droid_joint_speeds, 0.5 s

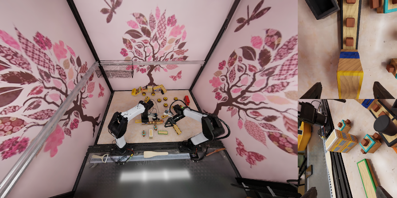R joints 18 89 49 -55 -60 -31, 171 -97 113, -30 81 -50, 58 -26 -77, 74. L joints -39 100 77 -66 0 49, 244 98 92, 1 -1 -100, -100 -2 -1, 64. Camera -140 80 871, 64 -3 -77, -4 -100 0

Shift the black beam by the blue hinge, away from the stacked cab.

[0.00, 0.00, 0.00, 0.00, 0.00, 0.00, 0.20, -0.05, 0.06, -0.16, 0.25, 0.00, -0.04, 0.31]
